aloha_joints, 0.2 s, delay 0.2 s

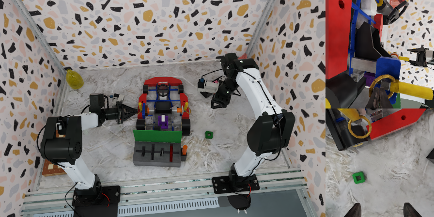R joints 3 97 94 -81 -13 -62, 321 -246 182, 9 23 -97, 91 -41 -1, 53. L joints -4 103 47 10 67 -49, 350 122 110, 20 -94 -27, 10 -25 96, 2. Camera -157 17 910, 54 -3 -84, -8 -100 -2
[-0.066, 1.797, 0.823, 0.169, 1.177, -0.863, 0.03, 0.059, 1.697, 1.640, -1.415, -0.223, -1.073, 0.58]

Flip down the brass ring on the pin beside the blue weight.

[-0.115, 1.861, 0.770, 0.387, 1.147, -0.963, 0.02, 0.058, 1.695, 1.641, -1.414, -0.226, -1.073, 0.58]
